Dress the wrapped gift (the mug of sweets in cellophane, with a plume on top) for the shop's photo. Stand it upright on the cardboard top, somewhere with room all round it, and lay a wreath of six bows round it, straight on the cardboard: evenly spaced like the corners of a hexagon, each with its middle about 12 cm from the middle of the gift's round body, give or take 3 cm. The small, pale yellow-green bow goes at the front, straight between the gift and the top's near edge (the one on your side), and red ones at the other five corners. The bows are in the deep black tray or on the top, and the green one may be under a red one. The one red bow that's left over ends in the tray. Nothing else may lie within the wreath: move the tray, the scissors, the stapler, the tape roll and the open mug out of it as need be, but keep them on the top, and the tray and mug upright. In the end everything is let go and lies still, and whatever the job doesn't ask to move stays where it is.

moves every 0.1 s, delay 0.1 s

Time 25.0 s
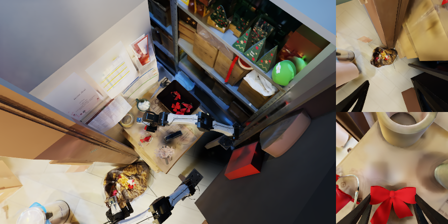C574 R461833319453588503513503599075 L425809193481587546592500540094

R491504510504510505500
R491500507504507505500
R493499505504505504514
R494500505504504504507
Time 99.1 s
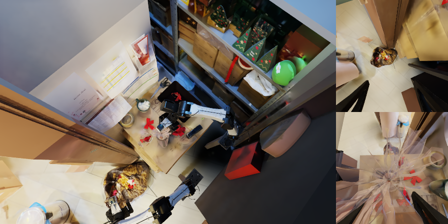C574 R492788306454578458433501574074 L425809193480587546592500540094

R567482535499501498485
R573494528498501496500
R577507519498501496500
R576514515498501497500
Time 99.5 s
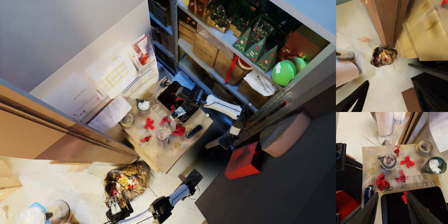C574 R513781320451579462438499579057 L425809193480587546592500540094

R575522512498501498500
R572526511499502499500
R568533511499502499500
R565537512499502499500
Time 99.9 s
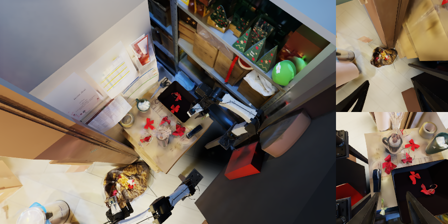C574 R539788326451580467444500583057 L425809193480587546592500540094

R560544515499502499500
R556550516498502499500
R542548514499501499500
R528543513500500500500
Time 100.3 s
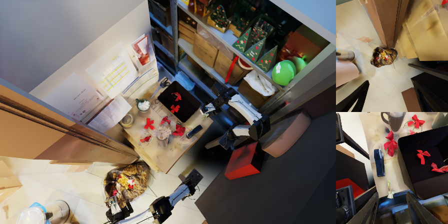C574 R561802333451582471452503588057 L425809193480587546592500540094

R512532509
R505526506500499501500
R501517503
R500510501
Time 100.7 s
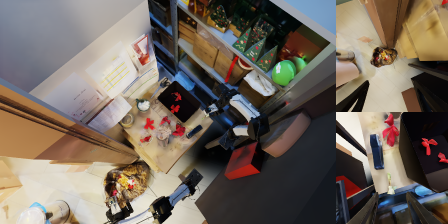C574 R566812335450582473452500588057 L425809193480587546592500540094

R500506500
R501505499496500499500
R501505497496500498500
R501505497495500498500
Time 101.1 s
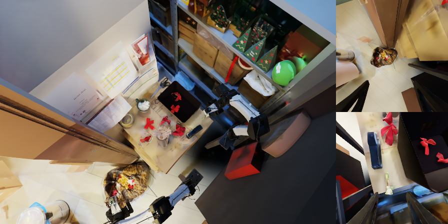C574 R566813336449582474452498588057 L425809193480587546592500540094

R501504497496500498500
R501502497497500499500
R501500497
R501499498
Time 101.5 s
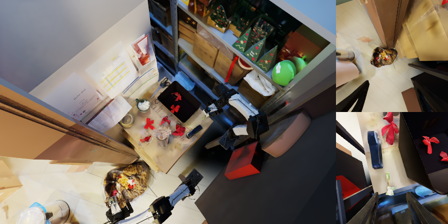C574 R566814336450582472452501588057 L425809193480587546592500540094

R501499498
hold
hold
hold
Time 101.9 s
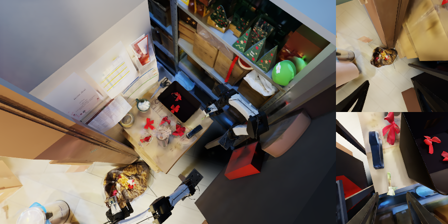C574 R566814335451582471452502588057 L425809193480587546592500540094

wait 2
R498506500
R497512500
R495528499
R492540498
R491543500
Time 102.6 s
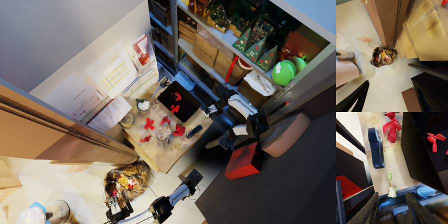C574 R567819334451582470452504588056 L425809193480587546592500540094

R488539503503501502500
R488528507504501502500
R489520507504501502500
R491510508504501502494
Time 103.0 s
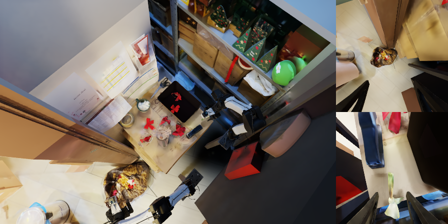C574 R566830332452582468451505587056 L425809193480587546592500540094

R494506505503501502494
R496503502502501501488
R497503500501501501488
R497502500500501500488
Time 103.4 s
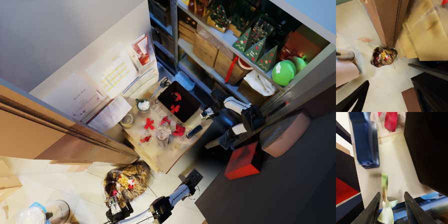C574 R564832334451582471452502588046 L425809193480587546592500540094

R497502500500501500488
R497501500500500500488
R499501500500500500488
R500501499500500500488
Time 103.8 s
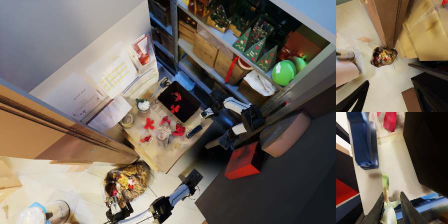C574 R564832334450582472452501588031 L425809193480587546592500540094

R500501499500500500488
R500501499500500500488
R500501499500500500494
R500500499500500500494
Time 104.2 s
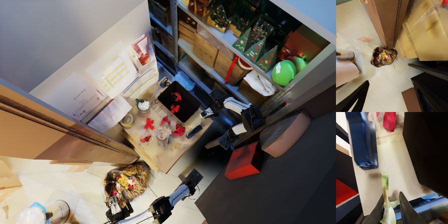C574 R564832334450582472453501588028 L425809193480587546592500540094

R500500499500500500494
R500500499500500500504
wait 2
R502491500
R503481500
R506466502
R507452506
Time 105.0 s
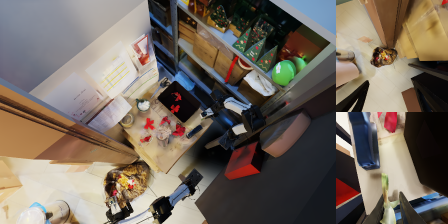C574 R564831333451582471453503588028 L425809193480587546592500540094

R506455508
R508466505
R508482499
R507489499
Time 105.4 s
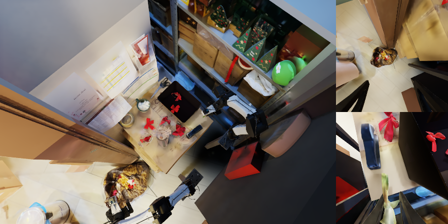C574 R565820335450582472453501588028 L425809193480587546592500540094

R504491502
R502491505
R501491506
R500491507
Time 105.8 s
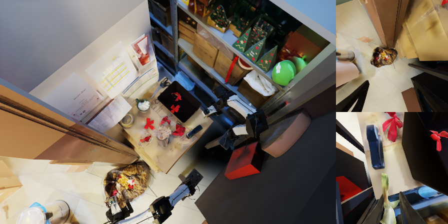C574 R566819334451582470452504588028 L425809193480587546592500540094

R500493506
R500496503
R501498500
hold
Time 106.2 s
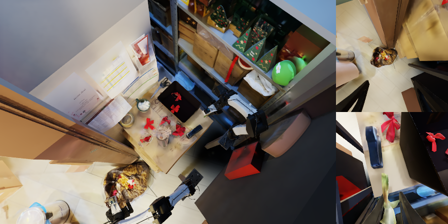C574 R566818335451582471452502588028 L425809193480587546592500540094

hold
hold
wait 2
R495493499
R490487497
